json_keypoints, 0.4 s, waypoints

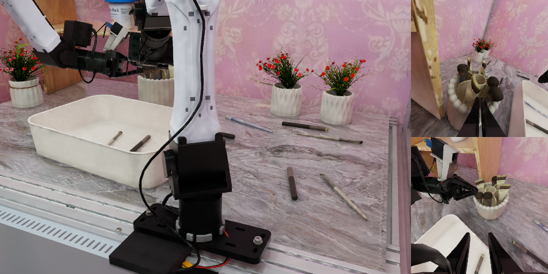R 360 -5 177, 65 52 -56, 55 -83 -14, 31. L 468 96 132, 42 -89 -16, -84 -45 30, 4. Camera -438 -509 378, 84 38 -39, 41 -91 0
{"right": {"points": [282.8, -67.6, 244.6, 346.2, 15.7, 180.7, 374.1, -26.6, 173.7]}, "left": {"points": [417.8, 203.0, 151.0, 457.8, 90.3, 135.4, 478.0, 101.0, 128.2]}}

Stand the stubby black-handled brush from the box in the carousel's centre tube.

{"right": {"points": [245.7, -49.3, 197.6, 298.4, -5.6, 96.5, 307.8, -49.7, 92.5]}, "left": {"points": [416.7, 203.1, 140.7, 455.4, 90.3, 122.3, 476.0, 101.5, 113.9]}}
